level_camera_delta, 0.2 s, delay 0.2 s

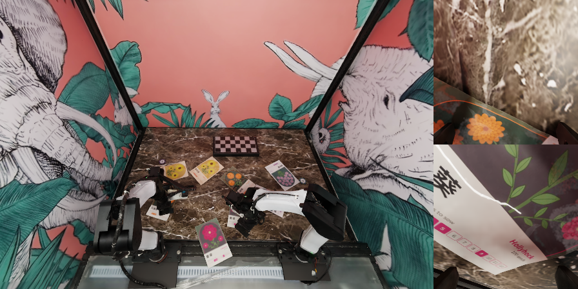R 163 865 229, 13 98 -14, 72 0 70, 89. L -220 866 340, 21 97 10, 18 6 -98, 94. Camera 883, 1 77 64, 100 -1 0

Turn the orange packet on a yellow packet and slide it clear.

R500500500500500500501 L451504483493516498500
